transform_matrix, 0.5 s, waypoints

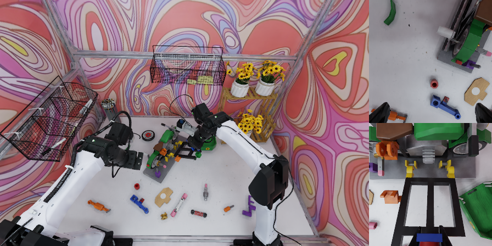R 383 -28 192, 24 38 -89, 87 -48 3, 18. L 275 238 198, 37 -3 -93, -10 -100 0, 93. Camera -90 15 818, 70 -1 -72, 0 -100 2
right matrix: 0.421 0.874 0.242 0.383 0.789 -0.485 0.379 -0.028 0.448 0.032 -0.893 0.192; gripper: 0.018
left matrix: 0.925 -0.097 0.368 0.275 -0.091 -0.995 -0.032 0.238 0.369 -0.004 -0.929 0.198; gripper: 0.093

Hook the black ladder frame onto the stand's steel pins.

right matrix: 0.403 0.889 0.217 0.395 0.776 -0.458 0.434 -0.010 0.485 -0.006 -0.875 0.185; gripper: 0.000
left matrix: 0.925 -0.097 0.366 0.275 -0.092 -0.995 -0.032 0.238 0.368 -0.004 -0.930 0.198
